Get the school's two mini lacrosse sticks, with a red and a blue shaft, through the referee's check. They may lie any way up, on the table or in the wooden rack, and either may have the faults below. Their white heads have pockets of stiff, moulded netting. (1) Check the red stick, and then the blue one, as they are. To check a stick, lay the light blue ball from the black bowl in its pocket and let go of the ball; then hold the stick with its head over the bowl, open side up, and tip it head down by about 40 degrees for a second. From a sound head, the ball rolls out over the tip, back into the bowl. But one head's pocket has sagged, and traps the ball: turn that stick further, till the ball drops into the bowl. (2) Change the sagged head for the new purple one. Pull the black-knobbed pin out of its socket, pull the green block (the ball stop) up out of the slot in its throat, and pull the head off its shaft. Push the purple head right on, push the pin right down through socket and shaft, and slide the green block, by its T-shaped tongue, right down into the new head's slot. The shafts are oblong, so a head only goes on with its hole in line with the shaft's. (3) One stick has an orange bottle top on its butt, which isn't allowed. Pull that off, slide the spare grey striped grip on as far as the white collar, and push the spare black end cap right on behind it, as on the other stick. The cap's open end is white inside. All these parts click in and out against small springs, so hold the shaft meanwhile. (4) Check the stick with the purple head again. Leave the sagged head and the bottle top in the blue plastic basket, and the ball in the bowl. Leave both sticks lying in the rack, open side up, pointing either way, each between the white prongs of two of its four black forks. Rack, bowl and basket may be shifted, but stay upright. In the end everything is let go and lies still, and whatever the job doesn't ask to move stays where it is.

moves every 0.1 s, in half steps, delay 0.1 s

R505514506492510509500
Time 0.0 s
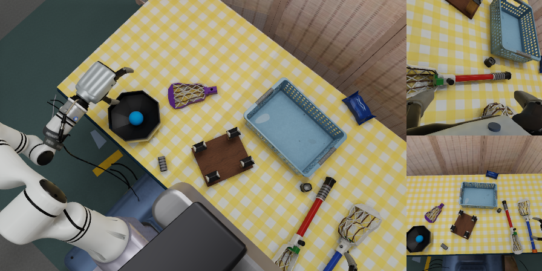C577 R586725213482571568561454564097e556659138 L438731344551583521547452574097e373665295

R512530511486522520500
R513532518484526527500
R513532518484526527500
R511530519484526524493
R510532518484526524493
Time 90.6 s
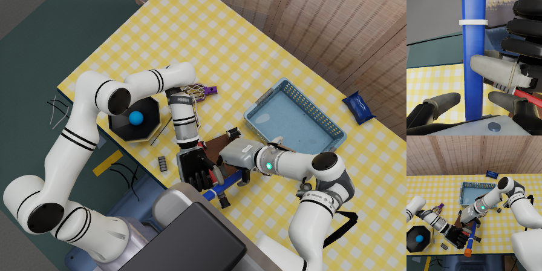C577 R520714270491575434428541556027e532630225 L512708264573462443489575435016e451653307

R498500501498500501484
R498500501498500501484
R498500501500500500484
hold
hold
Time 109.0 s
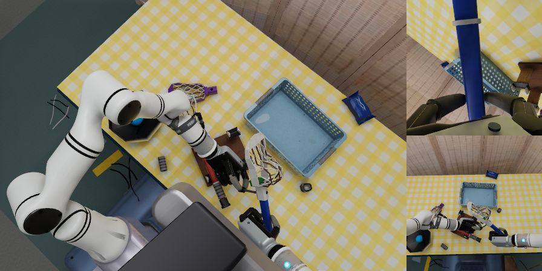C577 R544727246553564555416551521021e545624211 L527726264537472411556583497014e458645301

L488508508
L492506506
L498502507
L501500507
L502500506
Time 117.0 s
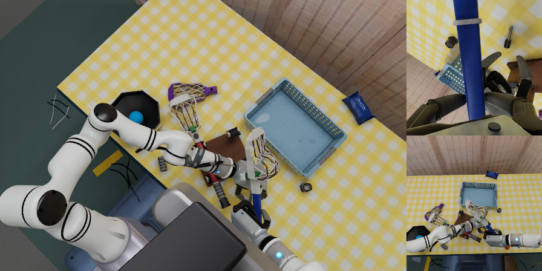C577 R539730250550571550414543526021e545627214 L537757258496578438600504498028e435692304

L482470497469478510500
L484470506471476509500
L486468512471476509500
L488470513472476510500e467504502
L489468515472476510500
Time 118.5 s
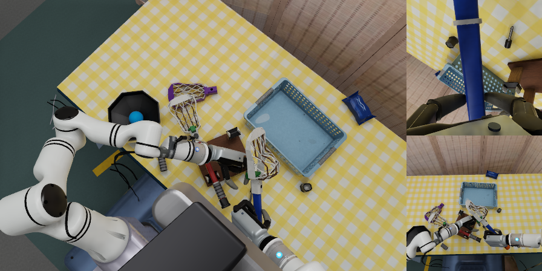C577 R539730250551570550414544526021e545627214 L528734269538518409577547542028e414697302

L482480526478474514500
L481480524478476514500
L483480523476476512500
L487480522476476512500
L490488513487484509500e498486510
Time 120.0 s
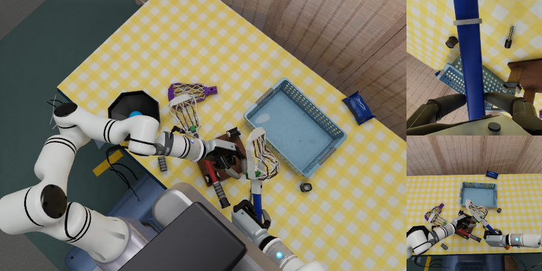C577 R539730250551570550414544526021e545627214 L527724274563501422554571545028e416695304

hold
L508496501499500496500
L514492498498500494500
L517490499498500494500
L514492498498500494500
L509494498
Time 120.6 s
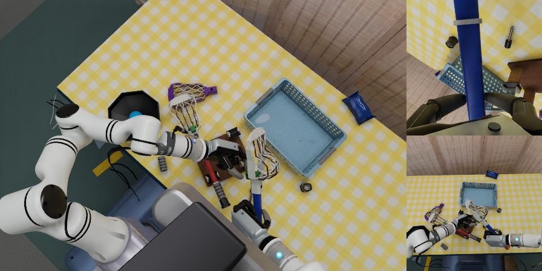C577 R539730250551570550414544526021e545627214 L530723274563498422556570544028e417695304

L509494498
L511494501499500496500
L514492498
L508496501
L503498500500500497469
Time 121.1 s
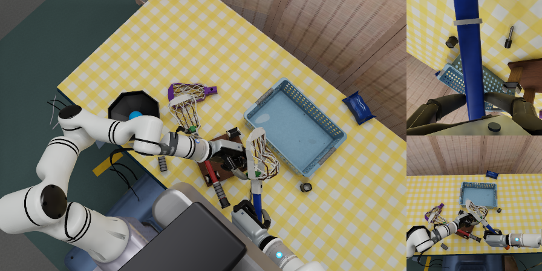C577 R539730250551570550414544526021e545627214 L532721274563495422559569543028e418696303

L500498500500500497469
L500500500500500500490
L500500500500500500490
L500500500500500500490
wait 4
L500500500501500504490
L500498500504502507490
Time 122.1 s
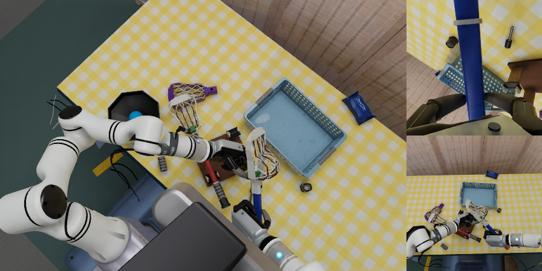C577 R539730250551570550414544526021e545627214 L532721274563495422559569543014e419696303

L500498500506504510490
L500498500505502512490
L494504502501502507490
L490508503
L485512504
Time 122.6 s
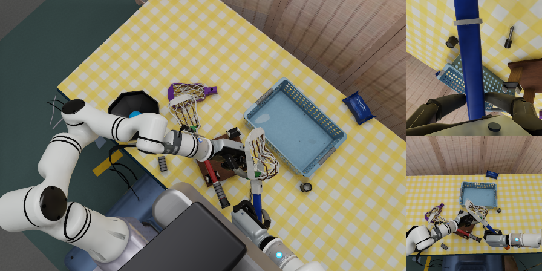C577 R539730250551570550414544526021e545627214 L532721274561501421556571543014e421692306

L483512504
L483512504
L484512503
L491506502
L493506504
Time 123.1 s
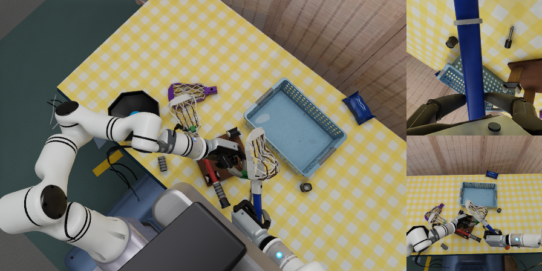C577 R539730250551570550414544526021e545627214 L528724275561501421555571543014e417694305

L490506503
L487508503
L487508503e484492503
L490506503e488492505
L496504501
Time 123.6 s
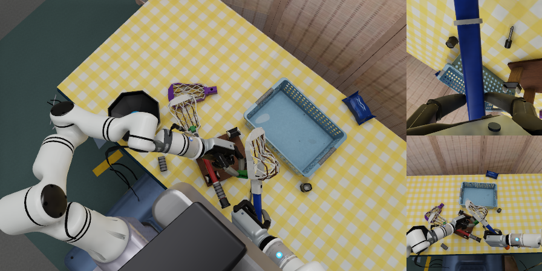C577 R539730250551570550414544526021e545627214 L526725275561501421555571543014e414694305

hold
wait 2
L473502499492500496490
L449504499484498493490
L440496501471496491490
L448480494464496489490
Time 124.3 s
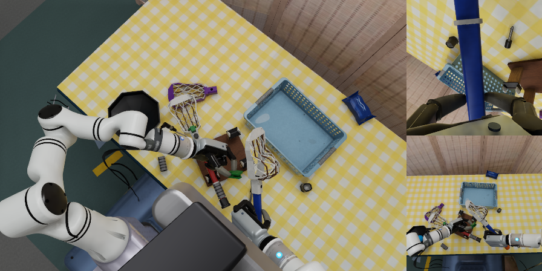C577 R539730250551570550414544526021e545627214 L519725275560493421558572538014e405694302

L455472493460496490490e430482483
L455476491458496491490e440484482
L463484490459496495490
L468490487457496499490
L474496482457500505490
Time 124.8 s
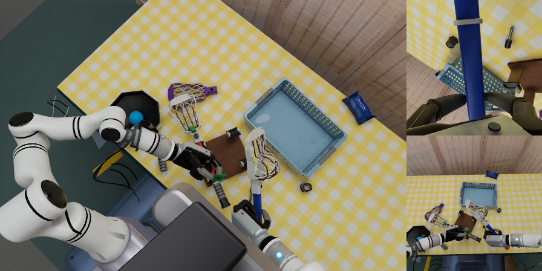C577 R539730250551570550414544526021e545627214 L508720271560463429564576514014e390693297

L478502480457502508490
L485506479459504511490
L489510478460504515490
L491514474463504515490
L491516471465506517490
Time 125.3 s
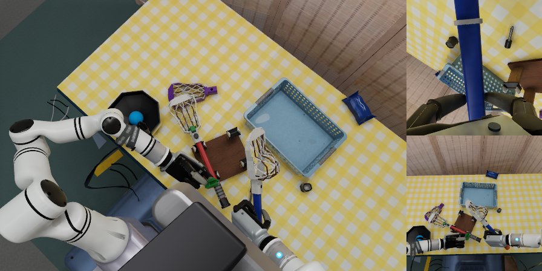C577 R539730250551570550414544526021e545627214 L504722266563446444557581485014e390696294

L494520471464506520490
L497520471466508521490
L498522470467508523490
L501524470470506523490
L503526469471508525490
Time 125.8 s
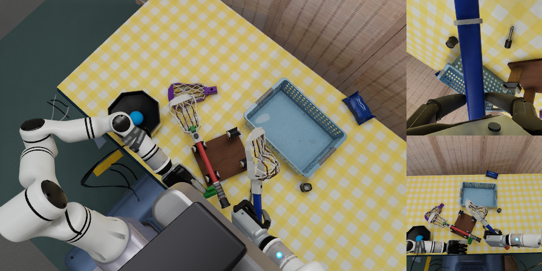C577 R539730250551570550414544526021e545627214 L503727260571444458540582458014e395698295

L504526471470508526491
L504526471471508527491
L505526469472508526491
L507526471474508528491
L505526472474506528491
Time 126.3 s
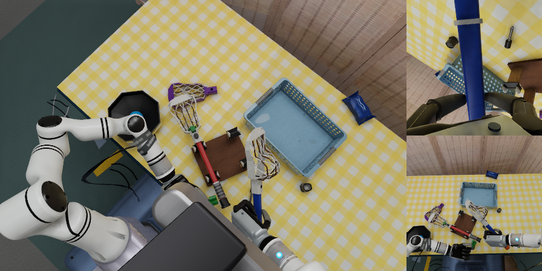C577 R539730250551570550414544526021e545627214 L504735254582453468518575437014e404700297

L505526472475504529491
L505528472473504530491
L505526475475504529491
L506526476476504531491
L506526476478502532491
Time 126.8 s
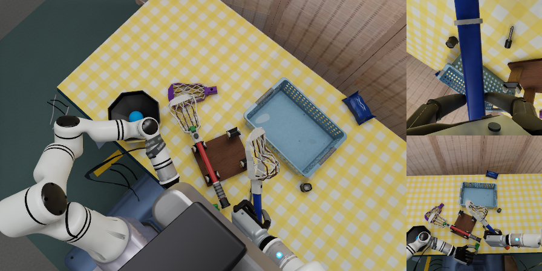C577 R539730250551570550414544526021e545627214 L505742248592470475498561421014e413702298

L506526476480500532491
L506524479480500532491
L506524482480500532491
L507524484480498532491
L507524484480496532491e531496503
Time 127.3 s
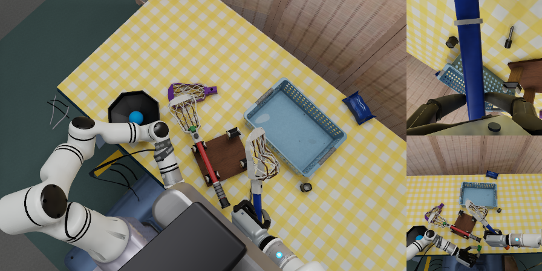C577 R539730250551570550414544526021e545627214 L507749244598495480484543411014e421703298

L507522486482492531491e525494502
L507522489484492534491
L508522494484490534491
L509520492485488531491
L509522495486486530491
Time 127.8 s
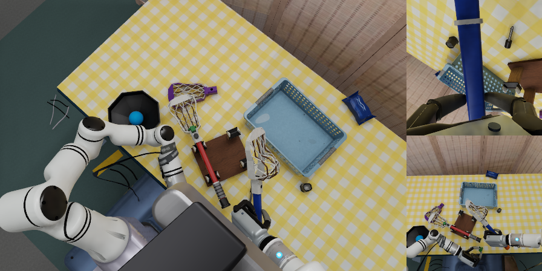C577 R539730250551570550414544526021e545627214 L508755241596523486481523405014e426702297

L509520498487484532491
L510520499487484532491
L508518501486482530491
L511522501487482532491
L513524500487482532491
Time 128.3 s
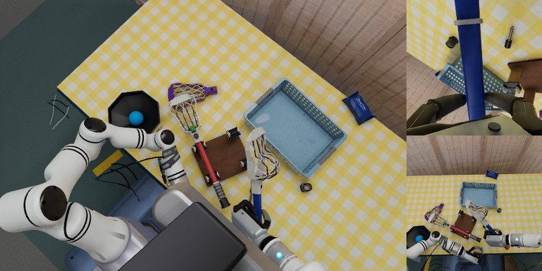C577 R539730250551570550414544526021e545627214 L510761241587549496491507401014e427703297

L517526499493488522491
L517524496495492512491
L515522496495496510491
L512516495496496508491e526498496
L509508495e518494503
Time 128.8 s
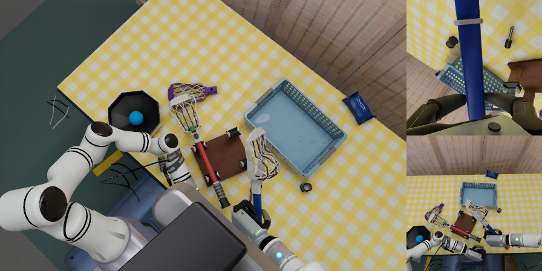C577 R539730250551570550414544526021e545627214 L514767241578563500500500400014e430704295

L506508498
L508512501
L508510494
L509508492
L509504495
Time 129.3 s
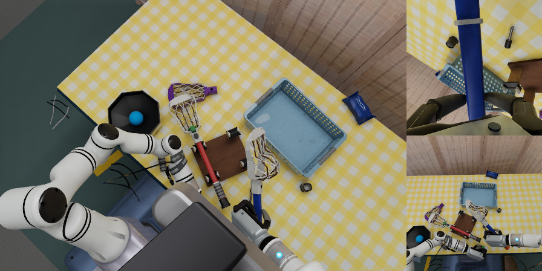C577 R539730250551570550414544526021e545627214 L515771241577564501501500400014e434704294

L505500496
L503496497
L500496497
L500498497
L502498499498500501523
L502498499498500501523
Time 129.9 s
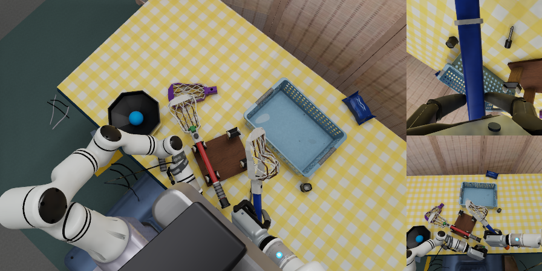C577 R539730250551570550414544526021e545627214 L516771241577564501501500400014e435705293

L502498499500500500515
hold
hold
hold
hold
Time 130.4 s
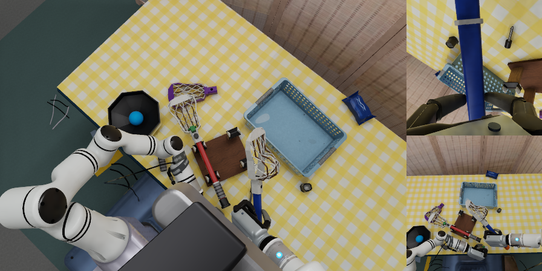C577 R539730250551570550414544526021e546628214 L516771240577564500501500400026e435704293

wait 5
R502516493504510502490
R504534486510522502490
R505544478508528506490 L486472502
R505544478508528506490 L471446506502502499500
R502526487507518505490 L478458508
R496512493500508506490 L475464516506506498500
